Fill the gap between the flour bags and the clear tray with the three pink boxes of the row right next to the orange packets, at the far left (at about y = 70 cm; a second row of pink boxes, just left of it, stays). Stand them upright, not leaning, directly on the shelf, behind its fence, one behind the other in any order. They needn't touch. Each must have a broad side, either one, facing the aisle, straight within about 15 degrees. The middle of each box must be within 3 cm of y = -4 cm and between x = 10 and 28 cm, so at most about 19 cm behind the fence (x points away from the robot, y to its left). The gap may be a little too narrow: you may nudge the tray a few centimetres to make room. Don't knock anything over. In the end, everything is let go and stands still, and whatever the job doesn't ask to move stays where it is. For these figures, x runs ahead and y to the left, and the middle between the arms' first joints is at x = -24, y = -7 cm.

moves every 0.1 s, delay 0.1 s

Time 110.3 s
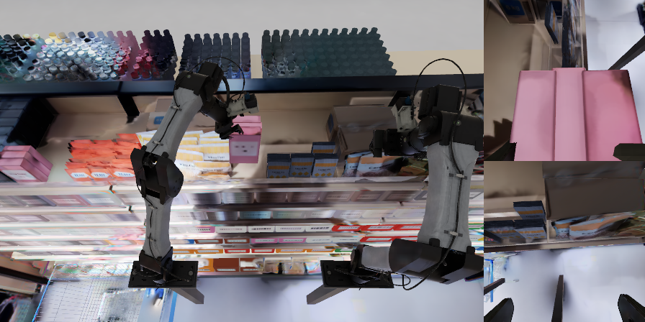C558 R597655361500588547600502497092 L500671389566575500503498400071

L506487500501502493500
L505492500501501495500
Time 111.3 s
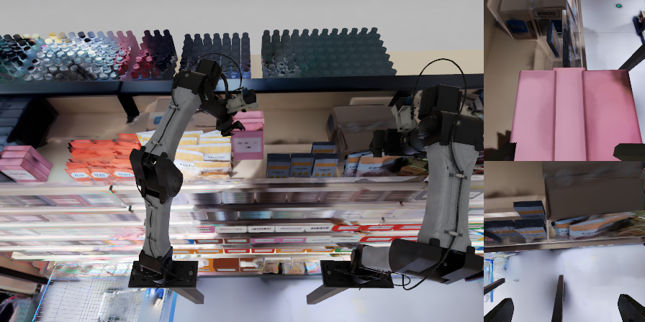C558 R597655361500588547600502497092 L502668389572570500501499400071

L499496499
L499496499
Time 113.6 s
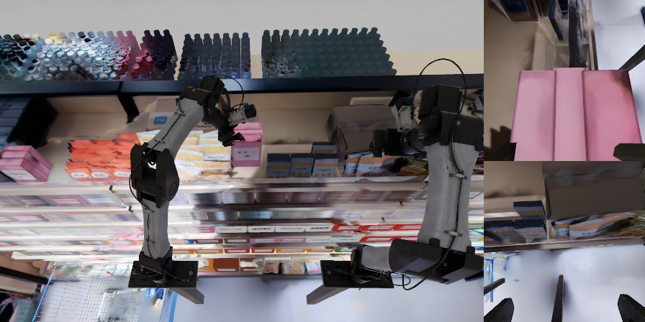C558 R597655361500588547600502497092 L501685392569572502502501400071

L504533493
L504521494
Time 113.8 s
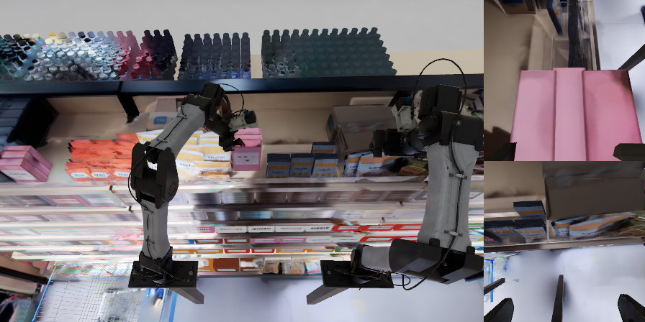C558 R597655361500588547600502497092 L501692391569573502502500400071

L505516494
L505514496
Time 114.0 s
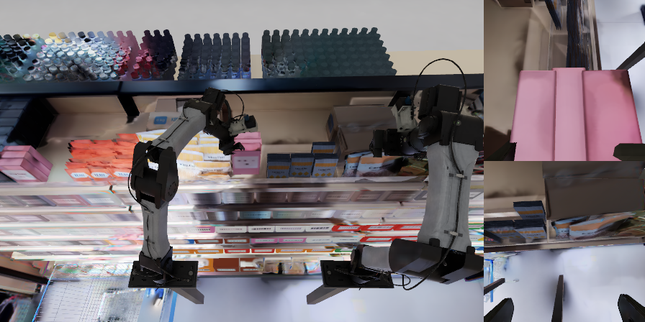C558 R597655361500588547600502497092 L501696391568573501503500400071

L505515495
L505512494
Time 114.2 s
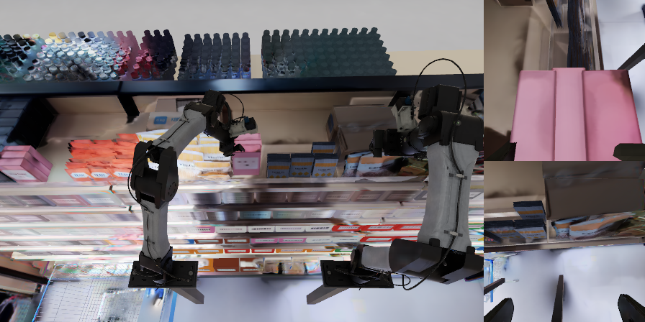C558 R597655361500588547600502497092 L501698391569573502503500400071

L505510495
L505509496
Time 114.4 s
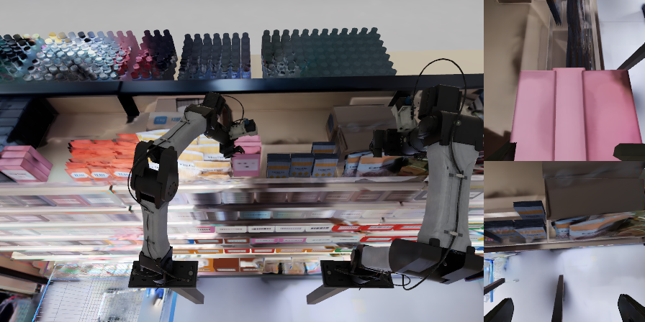C558 R597655361500588547600502497092 L501700391569573502503500400071

L505510496
L505511495
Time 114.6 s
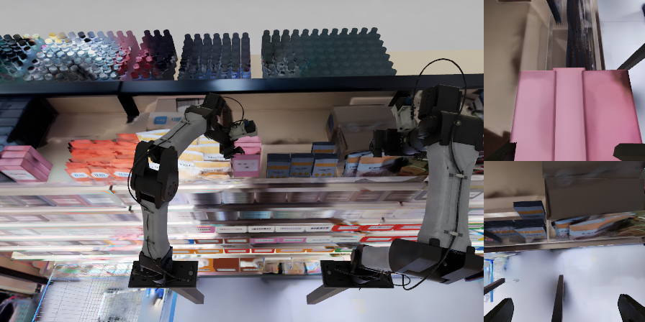C558 R597655361500588547600502497092 L501701391569573502503501400071

L505512495
L505511495
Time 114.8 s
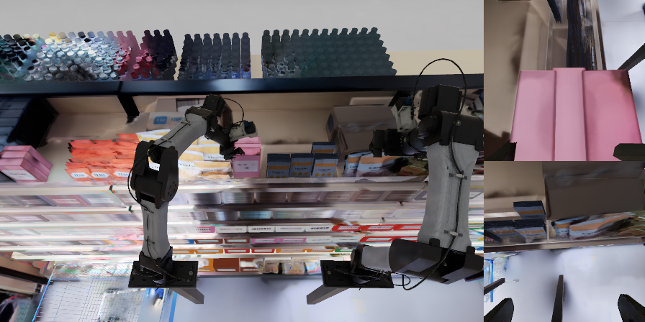C558 R597655361500588547600502497092 L501702391569573502503501400071

L505509496
L505507496
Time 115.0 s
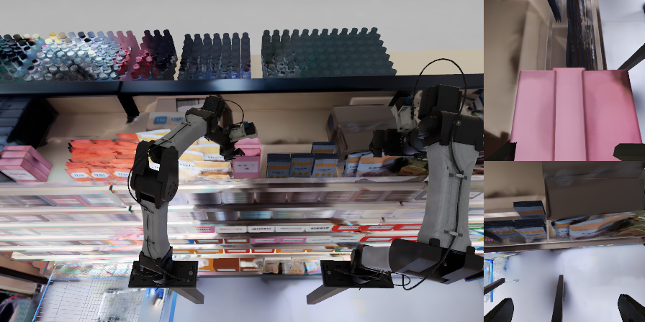C558 R597655361500588547600502497092 L501703391569573502503501400071

L505506496
L505506496
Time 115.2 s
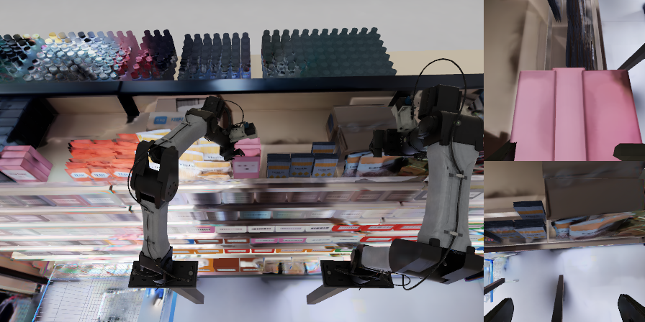C558 R597655361500588547600502497092 L501704391569573502503501400071

L505506496
L505506496
L505505496
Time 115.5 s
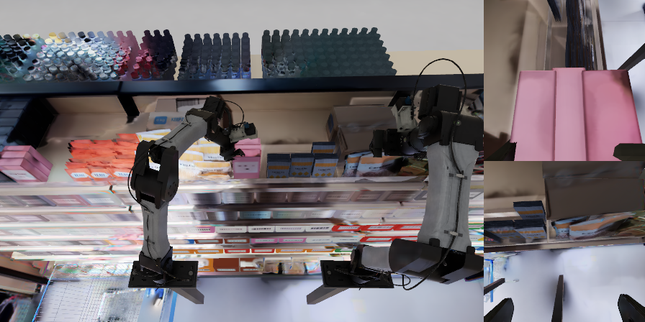C558 R597655361500588547600502497092 L501704390569573502502501400071

L503504498
L501504499
